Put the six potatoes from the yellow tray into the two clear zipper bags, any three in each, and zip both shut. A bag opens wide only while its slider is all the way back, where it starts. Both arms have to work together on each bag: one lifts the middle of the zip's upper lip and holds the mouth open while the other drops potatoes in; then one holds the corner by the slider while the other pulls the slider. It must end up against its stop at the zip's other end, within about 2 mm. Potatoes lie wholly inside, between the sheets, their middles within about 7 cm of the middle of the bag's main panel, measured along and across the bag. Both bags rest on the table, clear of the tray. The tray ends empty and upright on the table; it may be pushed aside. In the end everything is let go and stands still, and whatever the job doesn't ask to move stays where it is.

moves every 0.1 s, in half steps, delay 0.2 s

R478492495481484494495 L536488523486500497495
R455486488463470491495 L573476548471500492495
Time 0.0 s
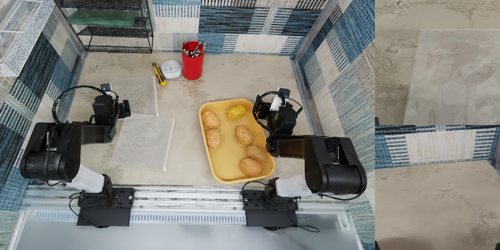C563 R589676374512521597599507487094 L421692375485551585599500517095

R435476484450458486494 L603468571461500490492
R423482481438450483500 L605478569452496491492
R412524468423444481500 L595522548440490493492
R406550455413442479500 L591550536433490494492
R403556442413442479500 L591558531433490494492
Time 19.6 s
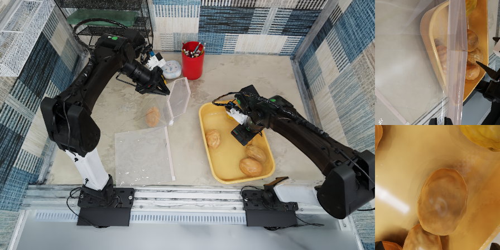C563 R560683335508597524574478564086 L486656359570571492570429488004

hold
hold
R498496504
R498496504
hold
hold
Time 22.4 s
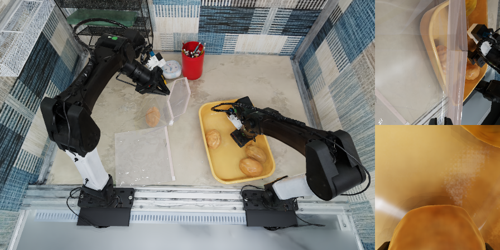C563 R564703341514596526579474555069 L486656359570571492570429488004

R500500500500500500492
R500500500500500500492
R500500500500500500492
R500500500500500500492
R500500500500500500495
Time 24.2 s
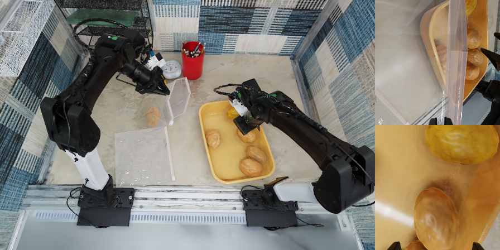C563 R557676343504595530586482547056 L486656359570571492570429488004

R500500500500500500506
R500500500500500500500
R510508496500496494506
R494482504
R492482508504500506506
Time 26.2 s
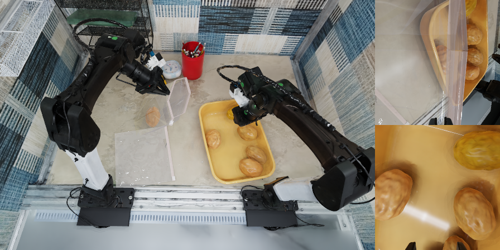C563 R551670342490596525592499539032 L486656359570571492570429488004

R500500500500500500506
hold
R500500500500500500506
hold
R500500500500500500506
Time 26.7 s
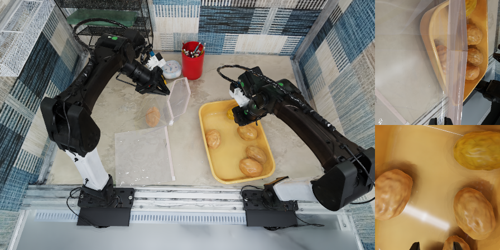C563 R551670342490596525592499539026 L486655359570571492570429488004

hold
R500500500500500500506
hold
R500500500500500500506
hold
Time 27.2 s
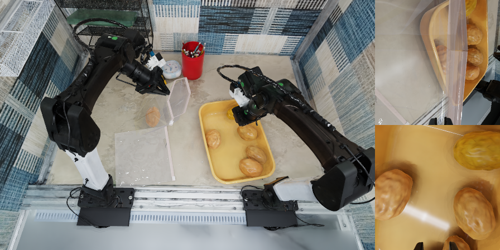C563 R551670342490596525592499539020 L486655359570571492570429488004

R500500500500500500506
hold
R500500500500500500506
hold
R500500500500500500506
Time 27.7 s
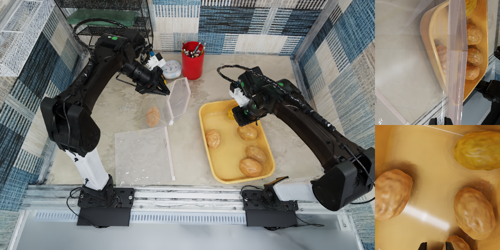C563 R551670342490596525592499539014 L486655359570571492570429488004

hold
R500500500500500500506
hold
R500500500500500500506
hold
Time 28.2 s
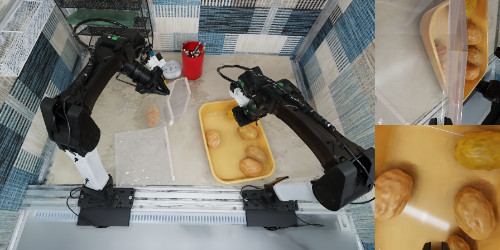C563 R551670342490596525592499539008 L486655359570571492570429488004

R500500500500500500506
hold
R500500500500500500506
hold
R500500500500500500506
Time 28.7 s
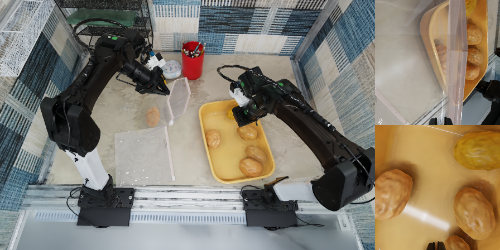C563 R551670342490596525592499539002 L486655359570571492570429488004

hold
R500500500500500500506
hold
R517512496501480481540
R535524493502458464540
R550534490504442448540
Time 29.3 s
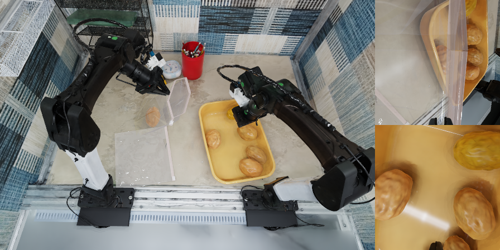C563 R551670342490596525592499540017 L486655359570571492570429488004

R560546486502432438540
R556564484501434440536
R551574491503440445517
R535554499504458463500
R518528508505474476500
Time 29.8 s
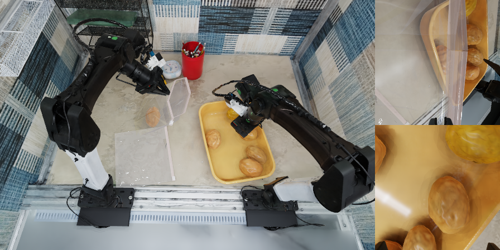C563 R560679339510596525569475568083 L486655359570571492570429488004

R507506514507486488500
R502506510506492492500
R503506503502494494500
R504508500500494494500
R503508497500496496500
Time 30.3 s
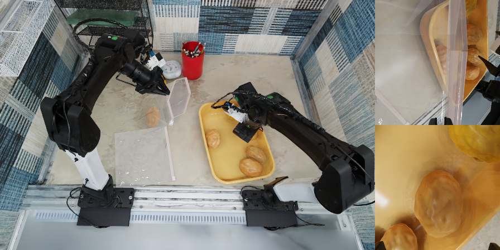C563 R562682340515594529560468573084 L486655359570571492570429488004

R504508495
R502504496
hold
hold
hold
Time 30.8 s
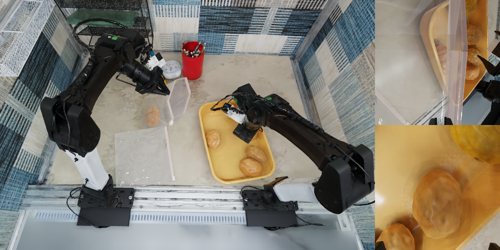C563 R562683340517594529558467574084 L486655359570571492570429488004

R507532509497500501505
R514562519493500501505
R518590525493500501500
R517600533
R509588532
R503570536504500506500
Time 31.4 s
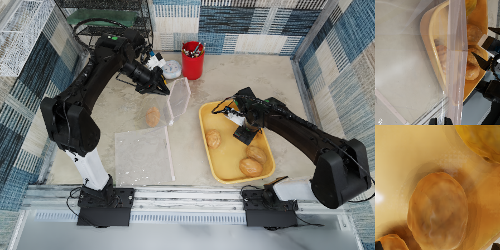C563 R565692341519595527557468575088 L486655359570571492570429488004

R496542531504500506500
R495522522504500506500
R495512513502500505495
R498510506498502506495
R500510500496502505492
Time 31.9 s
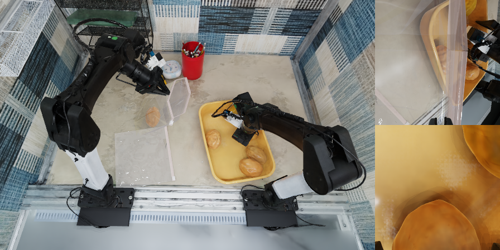C563 R566702345518594529557466575087 L486655359570571492570429488004

R501510498495502502492
R501510498495502502492
R501508498497500501492
R500502500499500502492
R499500502500500500492
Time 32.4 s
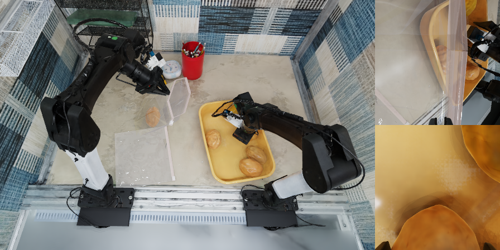C563 R566703345517595527558468575072 L486655359570571492570429488004

R500500500500500500492
R502498501500500500492
R502498501500500500492
R502498501500500500492
R500498500500500500495
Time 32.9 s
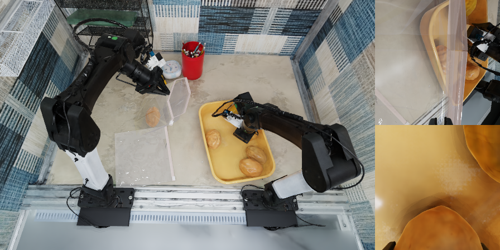C563 R566703345516595527558469575064 L486655359570571492570429488004

R500498500500500500495
R500498500500500500506
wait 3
R495460491
R488422482
R477374482500508506500
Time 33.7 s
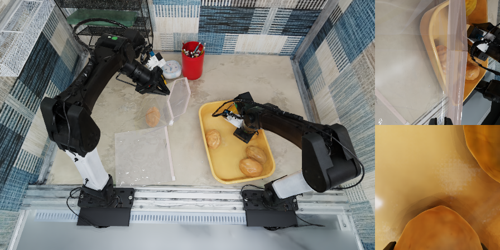C563 R566703345516595527558469576064 L486655359570571492570429488004

R468346483497514514500
R452368480486532529500
R441402469472546542500
R430434460461556553500
R425450462456560560500
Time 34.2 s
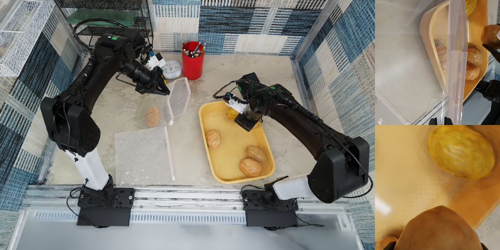C563 R559676348507596528569476568064 L486655359570571492570429488004

R418448468457564562500
R416438474460566566500
R411432480462566566500
R407430483461566568500
R396430490461566568500
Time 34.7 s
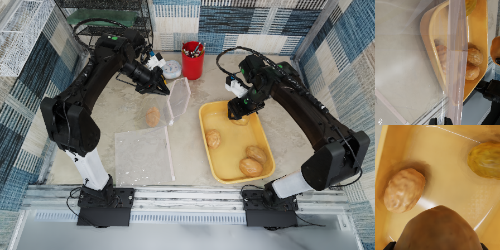C563 R545664345477597511590517540064 L486655359570571492570429488004

R385428496461566568500
R359432507466562566500
R333432518472556562500
R316444526479544552500
R314454538485536541500
